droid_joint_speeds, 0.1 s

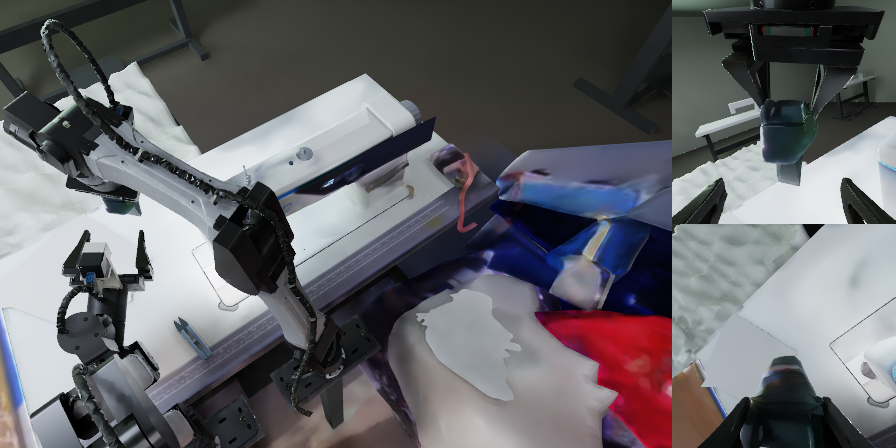R joints 28 105 119 -79 16 65, 385 15 285, 51 -5 -86, -58 -76 -30, 51. L joints 5 75 11 80 36 4, 323 67 242, 83 -51 23, -46 -86 -23, 82. Camera -210 -33 862, 45 -30 -84, -58 -81 -2

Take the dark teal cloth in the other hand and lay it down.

[0.00, 0.00, 0.00, 0.00, 0.00, 0.00, 0.50, -0.23, 0.14, 0.31, -0.21, -0.18, -0.18, 0.11]
